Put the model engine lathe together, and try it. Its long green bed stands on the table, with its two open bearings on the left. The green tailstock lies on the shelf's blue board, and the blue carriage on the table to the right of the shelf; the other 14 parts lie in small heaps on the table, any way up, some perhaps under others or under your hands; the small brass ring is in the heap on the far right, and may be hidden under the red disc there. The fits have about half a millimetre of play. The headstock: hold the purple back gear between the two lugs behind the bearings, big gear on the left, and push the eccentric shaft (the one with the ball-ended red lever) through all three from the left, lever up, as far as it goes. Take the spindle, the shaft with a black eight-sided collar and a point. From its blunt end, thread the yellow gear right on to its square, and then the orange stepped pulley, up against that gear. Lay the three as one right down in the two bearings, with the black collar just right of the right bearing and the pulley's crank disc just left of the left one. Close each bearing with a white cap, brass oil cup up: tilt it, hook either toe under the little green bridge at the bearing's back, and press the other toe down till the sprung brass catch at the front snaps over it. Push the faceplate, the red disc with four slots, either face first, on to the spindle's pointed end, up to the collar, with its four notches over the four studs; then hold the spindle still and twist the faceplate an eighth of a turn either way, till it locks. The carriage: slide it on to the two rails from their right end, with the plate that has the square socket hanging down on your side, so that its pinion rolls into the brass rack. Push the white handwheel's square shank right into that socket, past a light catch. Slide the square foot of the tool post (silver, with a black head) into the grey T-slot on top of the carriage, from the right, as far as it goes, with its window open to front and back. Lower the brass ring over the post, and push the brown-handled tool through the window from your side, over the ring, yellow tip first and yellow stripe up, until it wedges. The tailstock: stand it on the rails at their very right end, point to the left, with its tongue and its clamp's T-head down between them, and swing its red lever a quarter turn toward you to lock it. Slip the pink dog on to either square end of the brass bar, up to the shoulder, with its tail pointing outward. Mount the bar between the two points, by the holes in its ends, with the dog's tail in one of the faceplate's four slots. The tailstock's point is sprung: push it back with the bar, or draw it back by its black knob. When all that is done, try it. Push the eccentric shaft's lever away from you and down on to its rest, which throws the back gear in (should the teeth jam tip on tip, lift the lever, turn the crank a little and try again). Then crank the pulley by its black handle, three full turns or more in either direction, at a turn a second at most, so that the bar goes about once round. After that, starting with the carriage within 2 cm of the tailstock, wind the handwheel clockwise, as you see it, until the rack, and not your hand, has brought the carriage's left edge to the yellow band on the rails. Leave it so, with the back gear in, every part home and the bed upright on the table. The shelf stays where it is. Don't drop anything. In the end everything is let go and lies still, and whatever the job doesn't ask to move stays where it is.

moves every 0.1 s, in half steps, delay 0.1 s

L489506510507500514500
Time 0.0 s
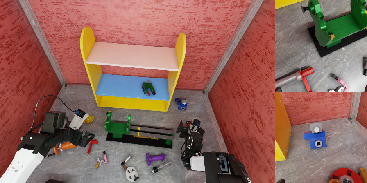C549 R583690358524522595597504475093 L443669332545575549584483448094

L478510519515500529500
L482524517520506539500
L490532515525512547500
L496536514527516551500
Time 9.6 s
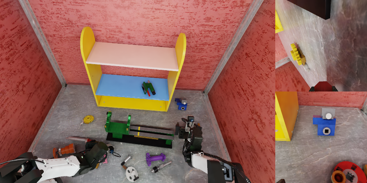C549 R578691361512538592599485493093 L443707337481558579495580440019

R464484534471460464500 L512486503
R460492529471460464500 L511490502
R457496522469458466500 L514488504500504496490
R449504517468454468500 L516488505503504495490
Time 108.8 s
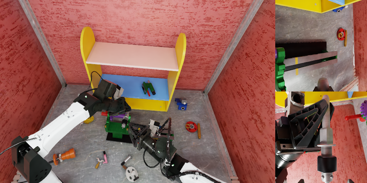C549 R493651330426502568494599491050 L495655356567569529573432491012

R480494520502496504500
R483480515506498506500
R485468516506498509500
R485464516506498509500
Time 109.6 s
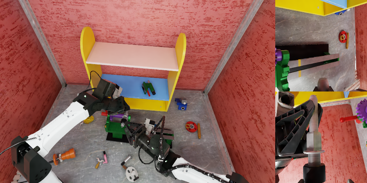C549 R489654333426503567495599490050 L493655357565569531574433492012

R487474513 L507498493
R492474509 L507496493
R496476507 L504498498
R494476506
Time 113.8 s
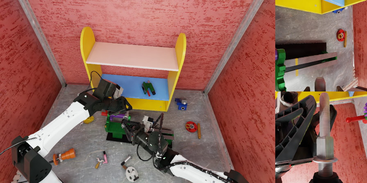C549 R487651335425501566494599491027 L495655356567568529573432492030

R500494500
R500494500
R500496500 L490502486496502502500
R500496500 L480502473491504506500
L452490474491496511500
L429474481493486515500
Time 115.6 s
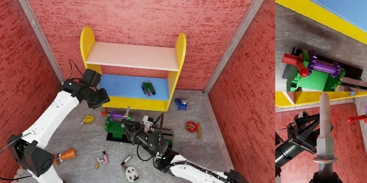C549 R487651335425500566493599491027 L459658369526588540587461530048

L420570517478470526500
L424566515478472526500
L423570512476472527500
L421574509474472529500
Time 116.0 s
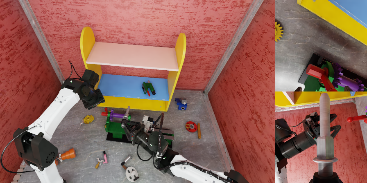C549 R487651335425500566493599491027 L449666372512593534586473543048

L424572504476472527500
L422576500474472529500
L423574498474474529500
L426572497474476529500
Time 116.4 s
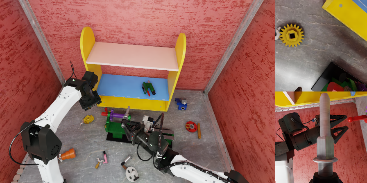C549 R487650335425500566493599491027 L439675373499597526584487553048

L442556494479480525500
L454548494483482520500
L464542493485486516500
L466544494484486514500
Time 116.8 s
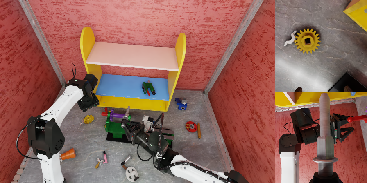C549 R487650335425500566493599491027 L434682374490598519581497558048

L467546496482486513500
L471542493484488514500
L472536492485488512500
L473532490485490512500
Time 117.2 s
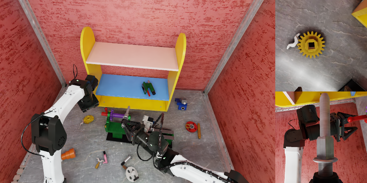C549 R487650335425500566493599491027 L432686375487598515580501560048

L473532490486490510500
L473532490485490512500
L475530487486490510500
L478526486488490511500
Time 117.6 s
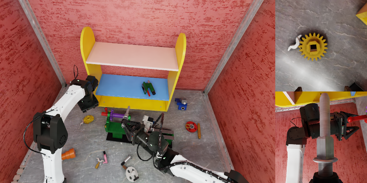C549 R487650335425500566493599491027 L431689376486598513580504560048

L479520484489490510500
L479520484489492510500
L481520485489492510500
L481520485489492510500
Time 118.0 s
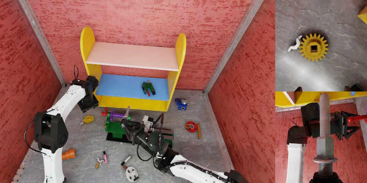C549 R487650335425500566493599491027 L430689375485598512579505561048

L483518486490492508500
L488510490494494506500
L493502493
L498500496
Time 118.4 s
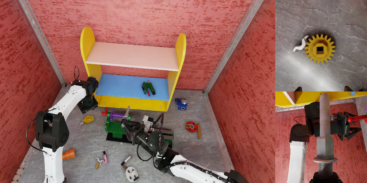C549 R487650335425500566493599491027 L428691374481598508577509563048

hold
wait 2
L506506516505504496500
L511510531512506493500
L502538530510506492500
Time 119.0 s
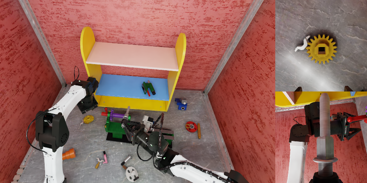C549 R487651335425500566493599491027 L428691375481598509576509564048

L493566526503504492500
L485586516497502493500
L487582520497502493500
L496566517500504493500
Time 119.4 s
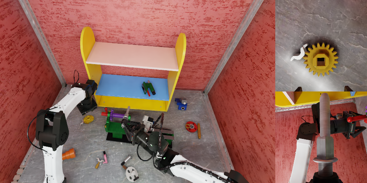C549 R487651335425500566493599491027 L424701376481598507575509565048

L502552508497506493500
L503542499497506493500
L503540492494506494500
L500540488493504496500
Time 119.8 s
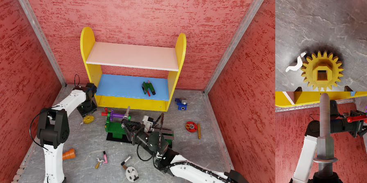C549 R487651335425500566493599491027 L423707376482598506575510565048

L503534492493504496500
L505530496496504495500
L506530499497504493500
L503532499499504494500
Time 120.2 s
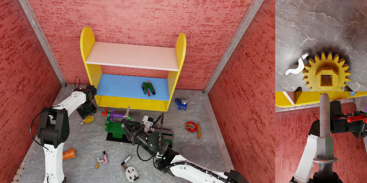C549 R487651335425500566493599491027 L422710375481598504575512565048

L504530500499504494500
L504528500499506494500
L506526502499506494500
L506522502499506494500
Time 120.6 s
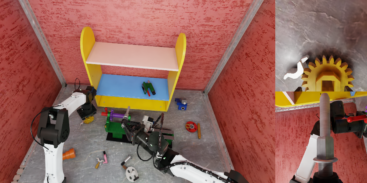C549 R487651335425500566493599491027 L422712375482598504575511565048

L507518500498504496500
L507516500496504495500
L508516498496504495500
L507514500499504494500
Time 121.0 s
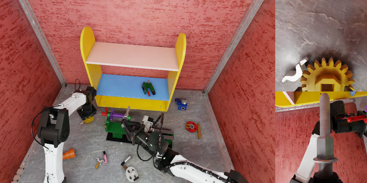C549 R487651335425500566493599491027 L422714375482598504575512565048

L507508500499504494500
L504504500
hold
L501502498500502500460
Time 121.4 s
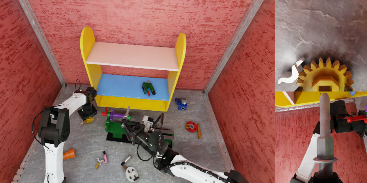C549 R487651335425500566493599491027 L423714375484599503576511564048

L501502498500500500460
L502502501500500500472
L500502500500500500472
L500502500500500500472
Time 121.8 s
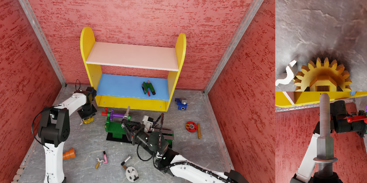C549 R487651335425500566493599491027 L423715375484599503577511563029

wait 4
R498498499514500490490 L500492486494500501490
R497496498526500478490 L499484471487500501490
R495496497536500471490 L506460480489502498490
R495494497540502467490 L512438489494504494490
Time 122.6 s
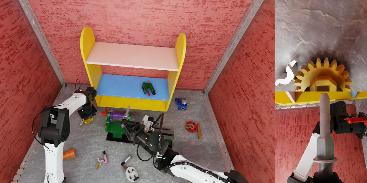C549 R487651335425500566500600499027 L423714374484599502577511563029

R497492498543502466490 L523410491504510483490
R495492497543502466490 L531394492513514475490
R497492498535502475490 L528400490515512476490
R496492500531502477490 L524390482520510477490
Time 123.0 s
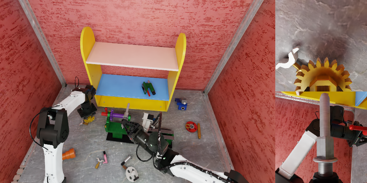C549 R487650334425500566516597518027 L427706374493600504580503559029

R496494500528502478490 L522392474520510477490
R494496498530502476490 L524392466518510476490
R494498498524502482490 L518410476516508482490
R494496498524502482490 L521406478519510481490
